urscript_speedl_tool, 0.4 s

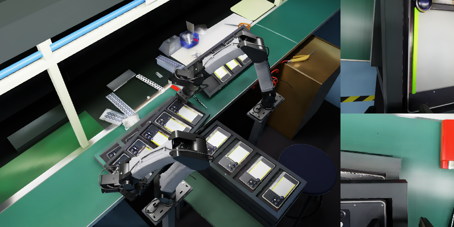R 52 1168 1009, -29 92 27, 62 -3 78, 43. L -149 1166 534, -1 93 36, 58 -28 76, 44. Camera 1236, 0 79 61, 100 1 0

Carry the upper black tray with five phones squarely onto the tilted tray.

speedl(in_tool([-0.005, -0.001, 0.020, 0.00, 0.00, 0.00]), a=5) # right
rq_move(137) # right
speedl(in_tool([-0.003, -0.002, 0.022, 0.01, 0.00, 0.01]), a=5) # left
rq_move(136) # left
